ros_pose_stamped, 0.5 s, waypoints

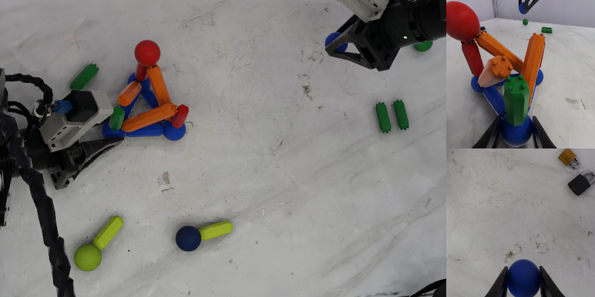R 406 -204 101, 27 37 -89, 79 -61 -1, 33. L 298 124 25, 34 -91 -24, -94 -35 1, 33. Camera 3 201 728, 34 -30 -89, -11 -95 27
right_pose: {position: {x: 0.4064, y: -0.2038, z: 0.1009}, orientation: {x: -0.873, y: -0.428, z: -0.209, w: 0.108}}
right_gripper: {position: 0.0326}
left_pose: {position: {x: 0.2979, y: 0.1236, z: 0.0246}, orientation: {x: 0.649, y: -0.446, z: 0.503, w: 0.355}}
left_gripper: {position: 0.0332}

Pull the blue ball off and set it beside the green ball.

right_pose: {position: {x: 0.4601, y: -0.3160, z: 0.0678}, orientation: {x: -0.903, y: -0.361, z: -0.212, w: 0.094}}
right_gripper: {position: 0.0000}
left_pose: {position: {x: 0.3016, y: 0.1265, z: 0.0238}, orientation: {x: 0.658, y: -0.440, z: 0.506, w: 0.343}}
left_gripper: {position: 0.0000}
